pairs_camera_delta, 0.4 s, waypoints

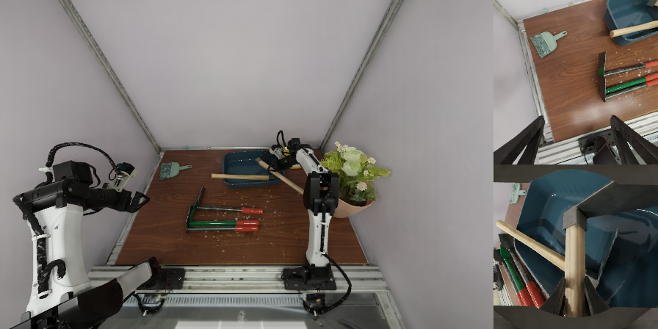R 136 25 895, -63 34 70, 73 -6 68, 25. L -412 119 584, 16 16 97, 96 21 -19, 94. Camera 798, -1 -64 -77

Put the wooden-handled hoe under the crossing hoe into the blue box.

R: position x=+3 y=+32 z=+24 rotation rx=-9.3 ry=+7.3 rz=-5.5 grip=-25 | L: position x=+0 y=+0 z=+0 rotation rx=-0.1 ry=+0.0 rz=+0.1
